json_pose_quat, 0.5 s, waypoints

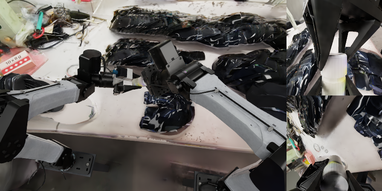R 307 32 191, 33 51 -80, -66 -48 -58, 39. L 309 62 168, 21 -94 -27, -95 -13 -27, 37. Camera -7 -20 750, 41 9 -91, 16 -99 -2
{"right": {"position": [0.307, 0.032, 0.191], "rotation": [0.317, -0.859, 0.399, -0.044], "gripper": 0.039}, "left": {"position": [0.309, 0.062, 0.168], "rotation": [0.307, 0.543, -0.583, 0.521], "gripper": 0.037}}

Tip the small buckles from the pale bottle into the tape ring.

{"right": {"position": [0.307, 0.029, 0.197], "rotation": [0.380, -0.888, -0.067, -0.251], "gripper": 0.000}, "left": {"position": [0.308, 0.060, 0.173], "rotation": [0.312, 0.536, -0.583, 0.524], "gripper": 0.000}}
